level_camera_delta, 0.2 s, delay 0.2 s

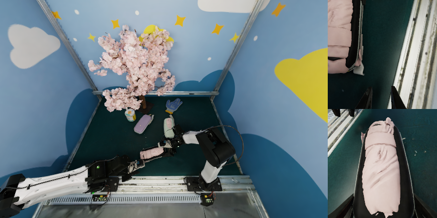R 2 776 249, -77 59 -23, -26 3 97, 81. L -150 744 122, 55 82 14, 28 -2 -96, 26. Camera 803, 1 78 63, 100 -2 0

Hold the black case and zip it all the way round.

R507508508503503493460 L492496524517496503502
